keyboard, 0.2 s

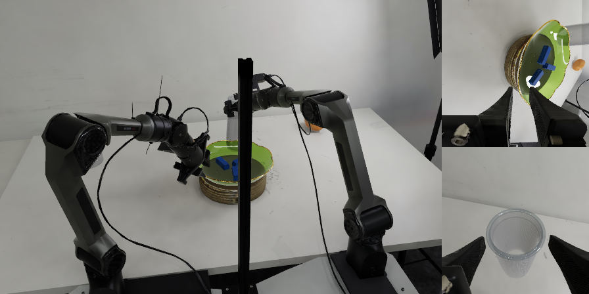R 53 583 1286, -37 50 79, 91 -1 42, 100. L -61 609 940, 30 81 50, 45 -58 68, 24. Camera 747, -1 50 87, 100 2 0

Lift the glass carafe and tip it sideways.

R> a3 f4 w9 L> d6 r20 w12 i4 e1 l2 z41
